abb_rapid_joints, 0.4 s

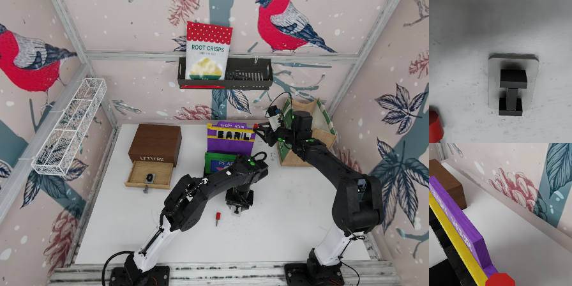R joints 8 101 77 -1 -38 -16, 493 -139 249, 63 70 -33, 74 -67 -2, 29. L joints -55 132 115 -80 5 -41, 233 -44 65, -16 7 -99, -22 -97 -3, 40. Camera -128 72 919, 63 -3 -78, -2 -100 2
T_ROB_R: MoveAbsJ [7.6,101.2,77.3,-1.0,-37.9,-15.5], vmax, fine, tool0;
T_ROB_R: g_MoveTo 29.1;
T_ROB_L: MoveAbsJ [-55.4,132.5,115.0,-80.1,4.5,-41.4], vmax, fine, tool0;
T_ROB_L: g_MoveTo 39.9;

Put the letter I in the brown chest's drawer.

T_ROB_R: MoveAbsJ [3.7,93.1,74.5,-6.1,-41.5,-17.8], vmax, fine, tool0;
T_ROB_R: g_MoveTo 29.8;
T_ROB_L: MoveAbsJ [-55.6,133.8,110.1,-72.5,4.3,-39.6], vmax, fine, tool0;
T_ROB_L: g_MoveTo 40.4;
